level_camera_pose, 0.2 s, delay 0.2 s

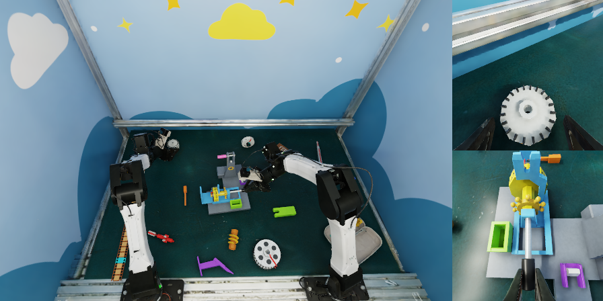R 101 846 477, -69 71 -14, -16 5 99, 15. L -265 881 734, 45 50 74, 85 2 -52, 77. Camera 906, 1 78 63, 100 -2 0
R525711369431571486484505599015 L434720433545550574585502448077

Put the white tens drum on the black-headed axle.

R525711369431571486484505599000 L435722437543550575586502449078
